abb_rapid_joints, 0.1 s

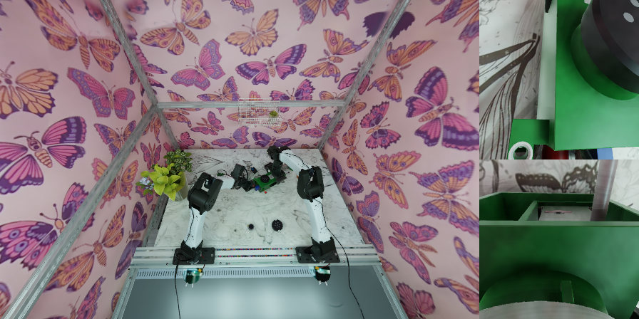R joints 18 139 122 -76 -1 78, 432 -152 45, -6 1 -100, -86 -51 5, 91. L joints -29 123 72 0 33 13, 393 -18 27, 20 -73 -66, -84 -47 27, 28. Camera -114 77 889, 65 0 -76, -1 -100 0
T_ROB_R: MoveAbsJ [18.5,138.7,121.7,-76.0,-1.5,78.1], vmax, fine, tool0;
T_ROB_R: g_MoveTo 91.4;
T_ROB_L: MoveAbsJ [-29.2,123.2,71.6,0.3,32.8,13.4], vmax, fine, tool0;
T_ROB_L: g_MoveTo 27.5;

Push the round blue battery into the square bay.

T_ROB_R: MoveAbsJ [17.5,137.9,123.4,-75.3,0.6,78.1], vmax, fine, tool0;
T_ROB_R: g_MoveTo 92.4;
T_ROB_L: MoveAbsJ [-28.6,122.9,71.4,0.0,32.2,14.0], vmax, fine, tool0;
T_ROB_L: g_MoveTo 35.1;
